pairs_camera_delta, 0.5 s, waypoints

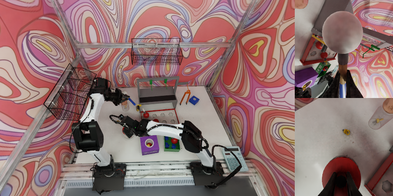R -139 216 844, -46 19 87, 64 -60 47, 19. L -138 -2 834, 75 6 65, 32 -90 -29, 13. Camera 891, -1 -64 -77

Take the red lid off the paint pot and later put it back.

R: position x=-2 y=+2 z=+9 rotation rx=+0.0 ry=-0.7 rz=+0.0 grip=-2 | L: position x=+6 y=-49 z=-13 rotation rx=+28.5 ry=-1.6 rz=+12.2 grip=-13
